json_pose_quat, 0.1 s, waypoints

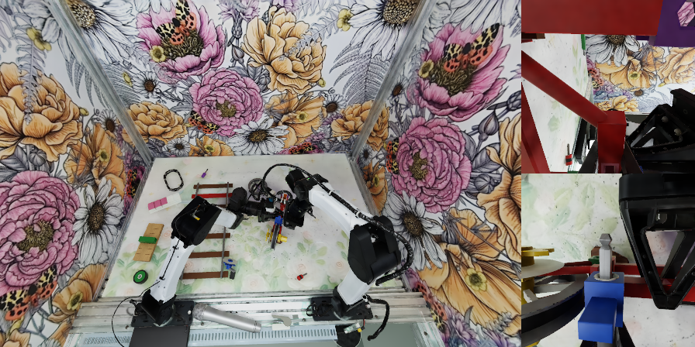R 274 -135 125, -6 30 -95, 95 -26 -14, 15. L 323 -116 102, -27 -96 0, 0 0 100, 16. Camera -98 -26 885, 63 -1 -77, -3 -100 0
{"right": {"position": [0.274, -0.135, 0.125], "rotation": [0.141, -0.792, -0.590, -0.068], "gripper": 0.015}, "left": {"position": [0.323, -0.116, 0.102], "rotation": [0.700, 0.701, -0.098, -0.097], "gripper": 0.016}}

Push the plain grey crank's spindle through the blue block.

{"right": {"position": [0.282, -0.117, 0.129], "rotation": [0.155, -0.789, -0.586, -0.096], "gripper": 0.000}, "left": {"position": [0.319, -0.122, 0.099], "rotation": [0.698, 0.704, -0.088, -0.100], "gripper": 0.000}}
